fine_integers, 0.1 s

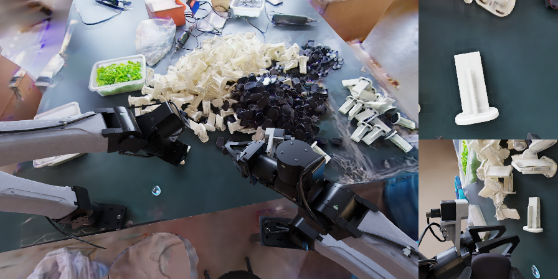R 173 -105 182, 59 72 -38, -24 -29 -93, 26. L 200 65 88, 27 -20 -94, -43 -90 7, 59. Camera -42 -83 622, 48 8 -87, 9 -100 -4
17295,-10535,18161,-18663,6721,-4497,2647,20045,6489,8798,28971,-6374,4752,5930

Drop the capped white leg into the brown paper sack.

17352,-10545,18188,-18673,6717,-4511,1636,20146,7647,6816,30308,-5194,4322,6040
